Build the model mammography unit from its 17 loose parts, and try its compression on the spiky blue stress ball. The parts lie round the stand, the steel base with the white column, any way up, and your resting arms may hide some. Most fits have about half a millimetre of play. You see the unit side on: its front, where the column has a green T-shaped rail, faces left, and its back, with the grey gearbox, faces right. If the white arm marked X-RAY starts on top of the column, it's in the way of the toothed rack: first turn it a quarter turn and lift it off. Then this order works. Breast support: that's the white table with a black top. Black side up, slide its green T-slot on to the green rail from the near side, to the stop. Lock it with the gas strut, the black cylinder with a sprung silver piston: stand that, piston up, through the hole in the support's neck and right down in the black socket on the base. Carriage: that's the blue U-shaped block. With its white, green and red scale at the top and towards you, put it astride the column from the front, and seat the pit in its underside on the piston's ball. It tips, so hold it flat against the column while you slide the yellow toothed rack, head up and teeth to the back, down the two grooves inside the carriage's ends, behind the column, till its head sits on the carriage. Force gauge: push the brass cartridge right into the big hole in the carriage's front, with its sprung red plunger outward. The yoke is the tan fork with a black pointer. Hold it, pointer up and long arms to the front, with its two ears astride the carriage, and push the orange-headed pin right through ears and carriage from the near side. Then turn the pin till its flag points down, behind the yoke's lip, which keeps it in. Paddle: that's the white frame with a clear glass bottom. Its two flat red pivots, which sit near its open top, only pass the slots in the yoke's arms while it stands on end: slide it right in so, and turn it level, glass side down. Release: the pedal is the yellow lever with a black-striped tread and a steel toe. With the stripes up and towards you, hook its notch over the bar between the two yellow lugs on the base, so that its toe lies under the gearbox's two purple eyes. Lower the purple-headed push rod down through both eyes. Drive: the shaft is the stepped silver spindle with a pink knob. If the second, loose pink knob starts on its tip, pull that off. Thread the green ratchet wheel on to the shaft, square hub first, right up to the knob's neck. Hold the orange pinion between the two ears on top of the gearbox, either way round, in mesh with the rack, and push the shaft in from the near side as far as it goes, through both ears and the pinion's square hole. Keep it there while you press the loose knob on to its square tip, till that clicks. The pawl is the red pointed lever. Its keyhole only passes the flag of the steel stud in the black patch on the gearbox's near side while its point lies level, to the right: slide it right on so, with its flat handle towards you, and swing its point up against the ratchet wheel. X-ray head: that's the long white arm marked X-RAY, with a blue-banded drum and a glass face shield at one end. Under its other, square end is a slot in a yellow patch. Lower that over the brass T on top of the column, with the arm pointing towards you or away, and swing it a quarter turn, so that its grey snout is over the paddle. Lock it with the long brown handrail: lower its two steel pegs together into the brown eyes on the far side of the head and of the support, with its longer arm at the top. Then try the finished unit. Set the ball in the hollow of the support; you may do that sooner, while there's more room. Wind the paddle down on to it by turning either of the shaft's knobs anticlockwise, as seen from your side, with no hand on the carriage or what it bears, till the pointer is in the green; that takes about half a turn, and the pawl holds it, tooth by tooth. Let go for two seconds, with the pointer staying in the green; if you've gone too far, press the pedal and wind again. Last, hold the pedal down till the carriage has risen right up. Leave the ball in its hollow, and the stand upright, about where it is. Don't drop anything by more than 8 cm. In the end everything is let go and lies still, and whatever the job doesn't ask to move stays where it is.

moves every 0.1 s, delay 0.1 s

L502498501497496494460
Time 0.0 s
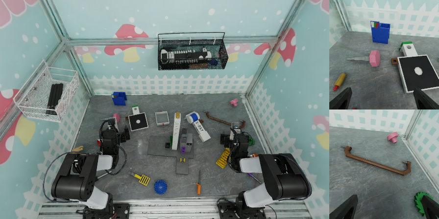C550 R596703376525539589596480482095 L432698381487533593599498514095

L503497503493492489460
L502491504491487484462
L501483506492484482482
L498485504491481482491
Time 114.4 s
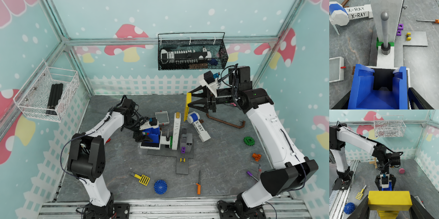C550 R522619361404526509509500600055 L484690365571570503498506400078

L505495502501501497500
L505495502501501497500
L505495502501501497500
L504496502
L503496502
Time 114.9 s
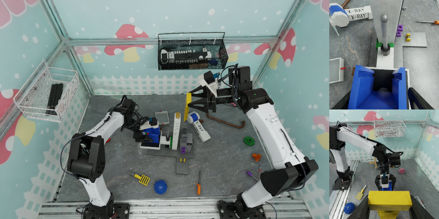C550 R522619361404526509509500600055 L484690365572569502498506400078

L502498503
L501499502
hold
hold
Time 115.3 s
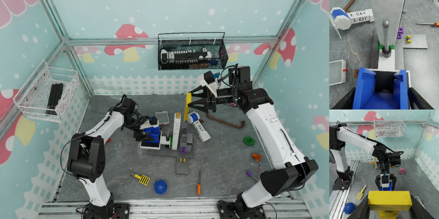C550 R522619361404526509509500600055 L485689365573568503497507400078

L494497500499501497500
L488492500498502494500
L487493499496503490500
L487497497493504487500
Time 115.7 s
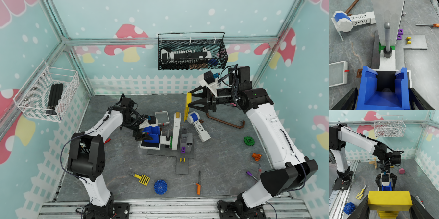C550 R522619361404526509509500600055 L483687367576565503497508400078

L493501493493504489500
L495501491492505487500
L495499491493505485500
L495498493494504487500
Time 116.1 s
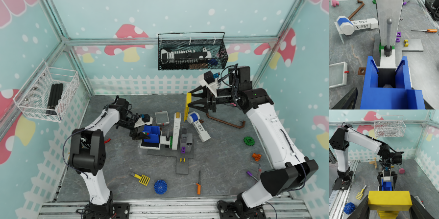C550 R522619361404526509509500600055 L480688367583556498494504400078

L496498493495502492500
L499496492496502495500
L501495493497501497500
L500497494497500498500
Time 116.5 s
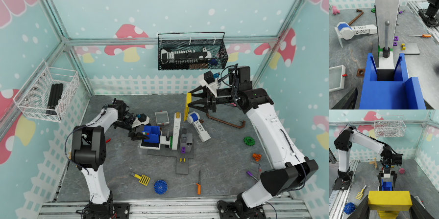C550 R522619361404526509509500600055 L479688367587549495492502400078

L499500494496500499500
L499500495497500500500
L498501496
L499501498
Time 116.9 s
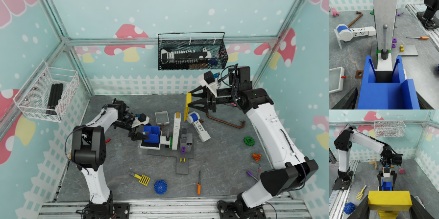C550 R522619361404526509509500600055 L480687366588547493492501400078

L499501499
hold
hold
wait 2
L499501499500500500460
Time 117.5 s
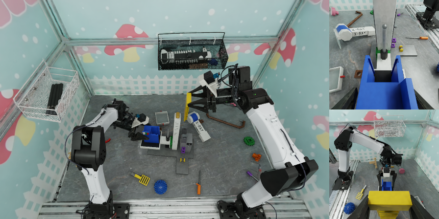C550 R522619361404526509509500600055 L479687366588547493492500400078

L500501499500500500460
L500501499500500500460
L500501499500500501460
L500501499500500501460
